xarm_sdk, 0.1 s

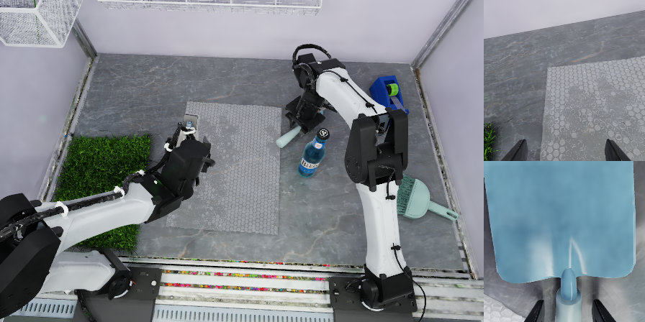R 456 -142 17, -2 11 -99, -71 -70 -6, 39. L 341 152 129, 89 5 -44, -3 -99 -16, 60. Camera -32 6 790, 43 2 -90, 5 -100 0
right.set_servo_cartesian([455.6, -142.3, 17.4, -176.6, 5.3, -45.4])
right.set_gripper_position(361)
left.set_servo_cartesian([341.4, 151.8, 129.4, -159.9, -61.8, -19.6])
left.set_gripper_position(549)

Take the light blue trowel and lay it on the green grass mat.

right.set_servo_cartesian([455.3, -142.4, 17.4, -176.6, 5.3, -45.5])
right.set_gripper_position(318)
left.set_servo_cartesian([341.4, 151.9, 129.5, -160.0, -61.8, -19.5])
left.set_gripper_position(544)
